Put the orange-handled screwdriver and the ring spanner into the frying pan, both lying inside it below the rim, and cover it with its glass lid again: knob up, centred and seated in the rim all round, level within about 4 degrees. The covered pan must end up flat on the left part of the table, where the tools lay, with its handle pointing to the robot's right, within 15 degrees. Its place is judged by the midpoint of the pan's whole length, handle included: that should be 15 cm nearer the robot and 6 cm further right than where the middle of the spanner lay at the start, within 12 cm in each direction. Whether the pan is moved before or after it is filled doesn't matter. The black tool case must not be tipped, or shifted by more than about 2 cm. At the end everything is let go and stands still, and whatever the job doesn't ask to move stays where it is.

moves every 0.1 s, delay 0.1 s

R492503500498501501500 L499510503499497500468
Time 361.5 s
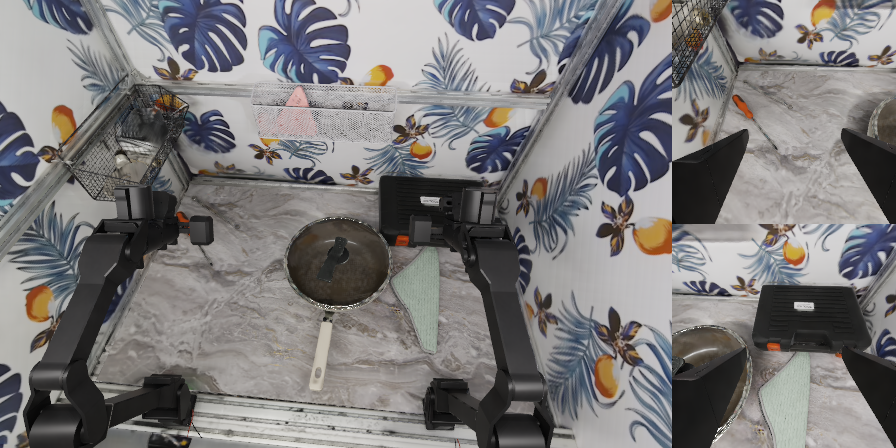C552 R565647365502563578600500498087 L413651367505565576600499495086

R484507500496502501500 L498520506498494499468
R468513499493505502500 L496538512495489498482
R457517498491507502500 L493550517494485498500
R448522498488508503500 L487558523493482498500
R445523498487509504500 L482559528492480498500
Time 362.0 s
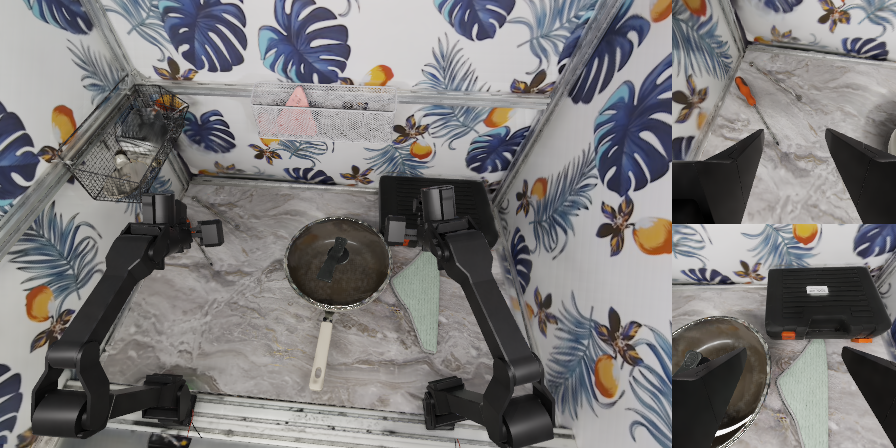C552 R548654365506573568600501490087 L410671374492571570599497515054

R442523498487509504500 L476554534492479498500
R442523498487509504500 L472549538493480498500
R441521498488508503500 L466540542494481498500
R440520497488508503500 L462535545494481498500
R444517497489507503500 L461528545494483498500
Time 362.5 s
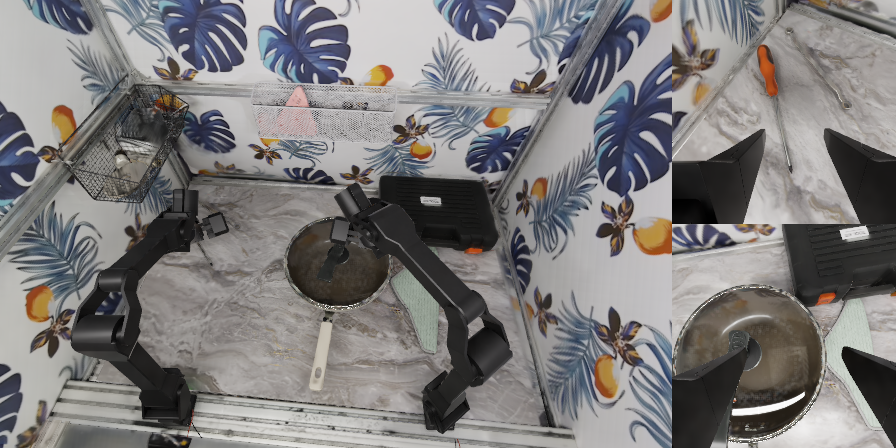C552 R518665364511586549597502475087 L396695393472580553588499548054

R448514498491506503500 L461523543494484498500
R461509499493504502500 L471514532496488499500
R473505499496503502500 L480510522497492500500
R488502500 L491505511499497500500
R496501500 L496501504
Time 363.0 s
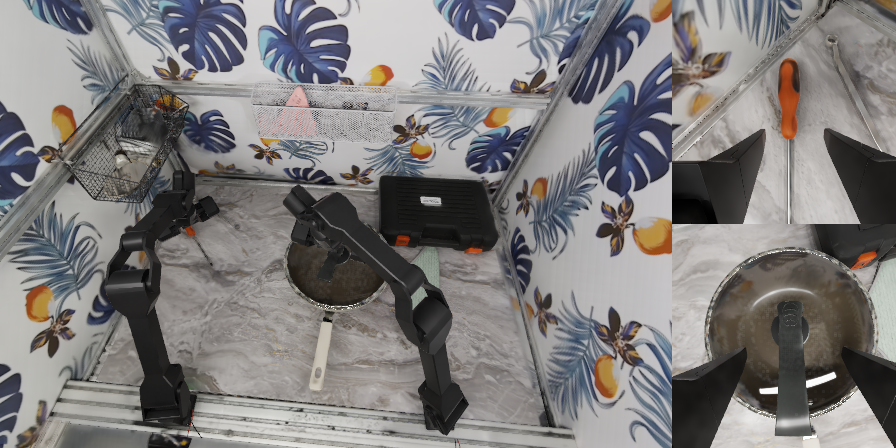C552 R501670363512591539595502468087 L384703407465584541578502563054

hold
hold
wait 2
R501508503499499499472 L497508503
R502516506499499499472 L493515506
R504525510499499499471 L490523510499500500480
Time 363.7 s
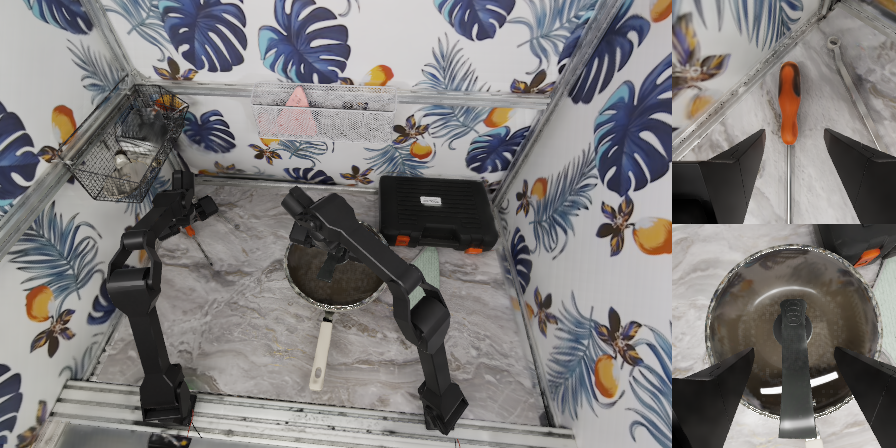C552 R501673364512592538595501468051 L383705409465584542578501563054

R504529512499498499493 L488526512498500500480
R504525511500499499493 L490524511499500500491
R503521509500500499507 L492518509500500500509
R501511505500500500460 L496510505500500500464
R501504502500500500460 L499503502500500500466
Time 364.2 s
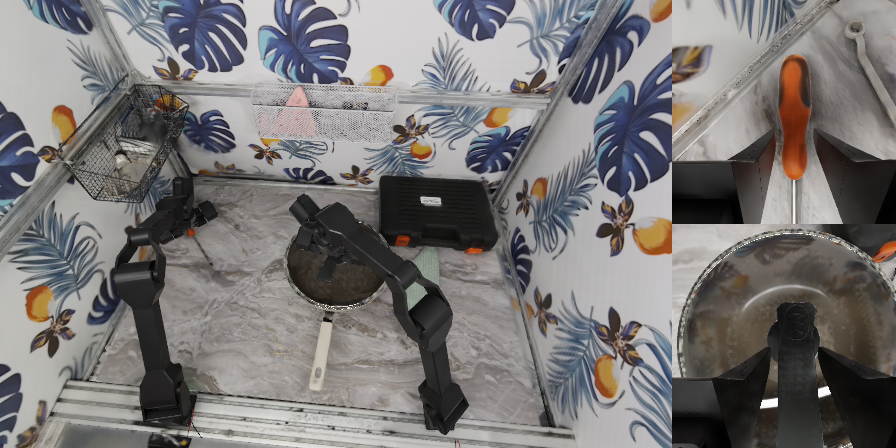C552 R503684369512592538595500469030 L378716413465585540578503563022

R500500500500500500470 L500500501500500500479
R501501500500500500472 L500500500500500500480
R501500501500500500472 L500500501500500500480
R500501500500500500472 L501500500500500500480
R500493500 L501491497
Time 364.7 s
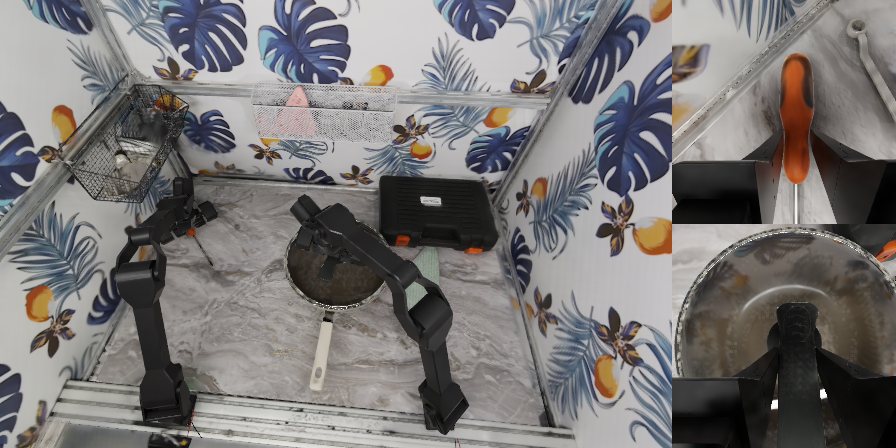C552 R503684369512592538595500469028 L378716413465585540578503563020

R501488500 L503485493
R500480500 L514477490500503499490
R500474500 L524473489501505498490
R509475498 L543476489501509498490
R518480495 L554479490501511497490
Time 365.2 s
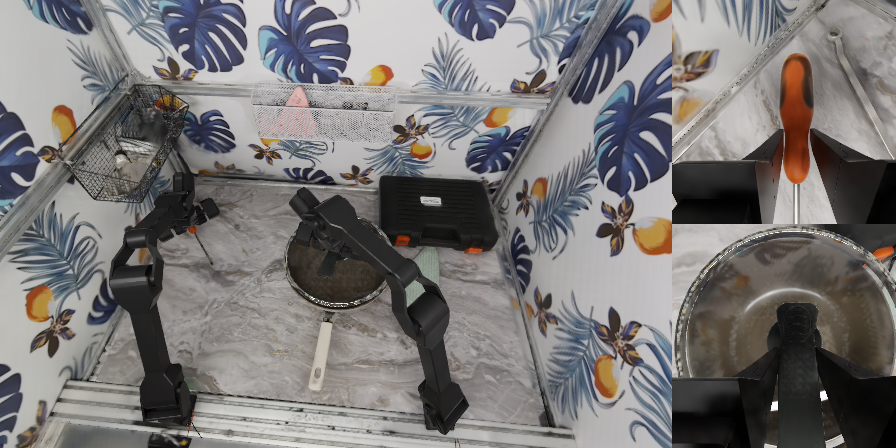C552 R504676368512592537595500469028 L387705408469585543582501558020

R535489489 L560480490501512497490
R549494485 L561479490501512497490
R559497482501500499490 L561479490501512497490
R562497481 L561478490501512496490
R562496480 L561480490501512496490
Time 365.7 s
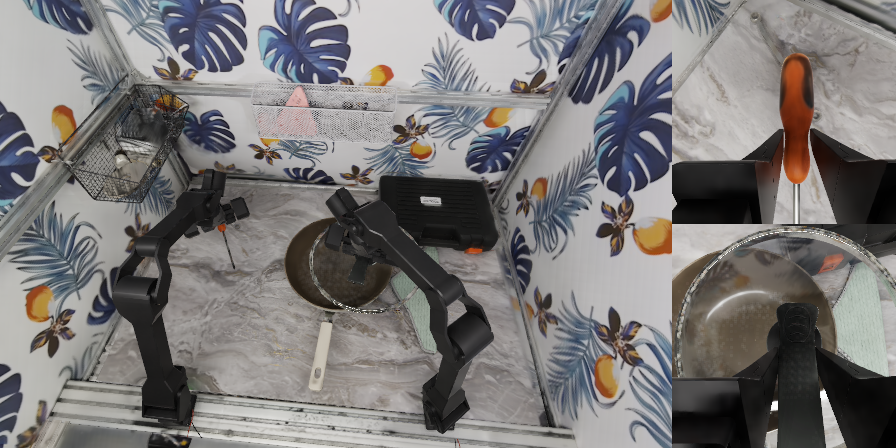C552 R528673359513592536595499469028 L418695403484586549592496539020

R563497481 L561480490502512497490
R563497481502500499490 L562484489502511497490
R563497481 L563487489501511497490
R559497482 L563492488501510497490
R556497483501500499490 L563495488501509497490
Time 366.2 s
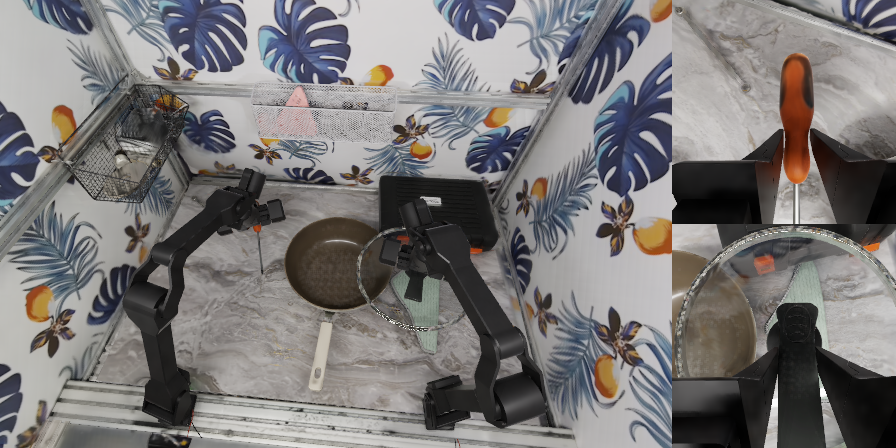C552 R559673349512592537595500469028 L449688397498585552598490520020

R541498488 L563499487501508497490
R527497492 L563499487501508497490
R511498497 L563498487501508498490
R504497500 L564498487501508498490
R500497501 L563499487501508498490
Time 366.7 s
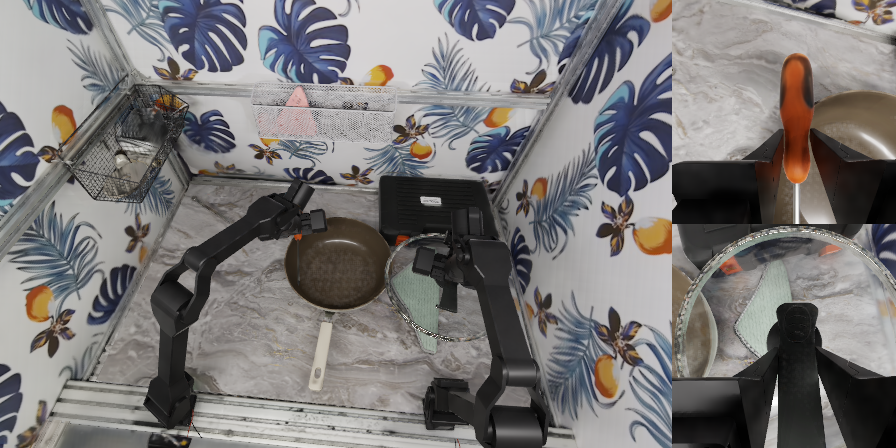C552 R571673344512592537595500470028 L481688389509584553599486505020

R501497501 L562499487501509497490
R501497502 L559499488501508497490
R500497502 L555498489501507498490
R500497501 L541498491501505498490
L527499494501504499490
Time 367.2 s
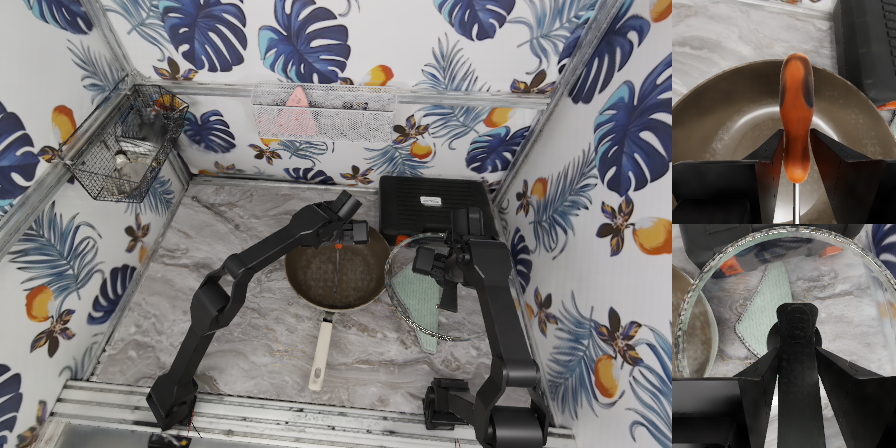C552 R571672344512592538595500470028 L509688382520583552598482492020

L512500499
L504500501
hold
hold
hold
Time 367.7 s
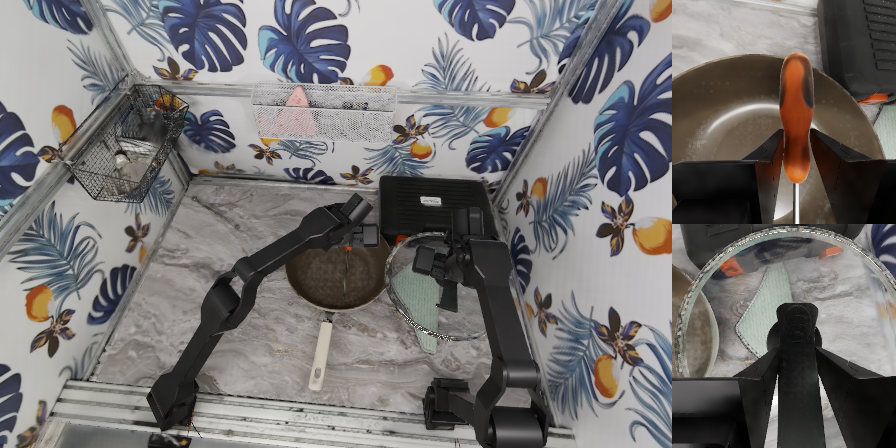C552 R571672345512592538595500470028 L512688382520583552598482490020

hold
L500507500
L501513500500500501490
L502525500
L503533500500499502490
L503532500
L501526500500500502490
